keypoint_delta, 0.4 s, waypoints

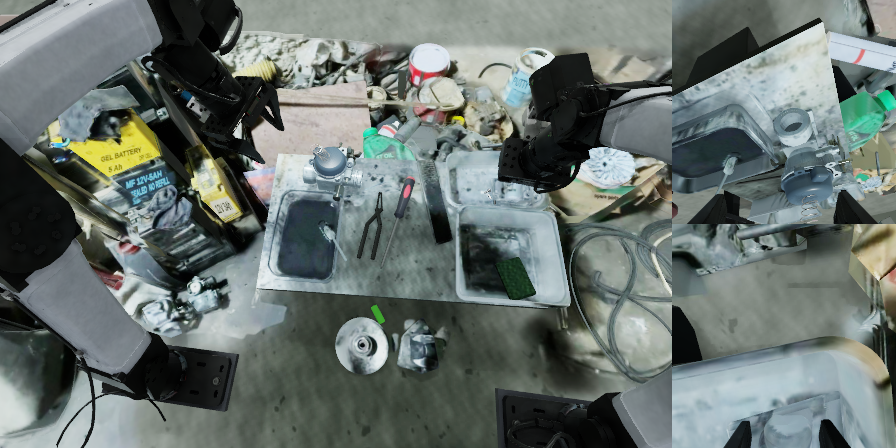R 291 540 311, 5 97 23, 97 0 -24, 40. L -143 432 333, 37 93 -7, 46 -12 88, 65. Camera 562, -7 92 39, 100 7 0

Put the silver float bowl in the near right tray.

R501510498538501488461500508 L500500500502500504498500496
